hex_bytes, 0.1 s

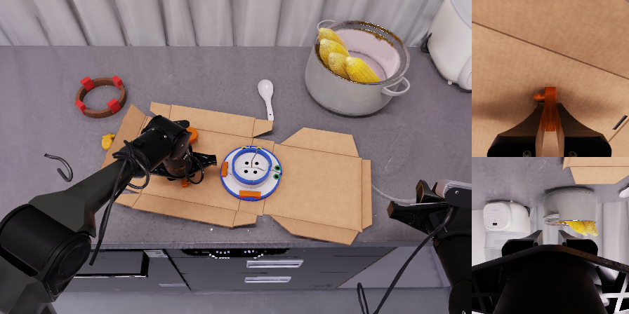R 337 510 246, 17 40 90, -98 -1 19, 20. L -123 691 370, -3 98 18, -99 0 -16, 10. Camera 711, 0 85 52, 100 0 0

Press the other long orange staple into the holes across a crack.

7AD8BD8717657BB6BA4DF7E38007A68218047DCFFF
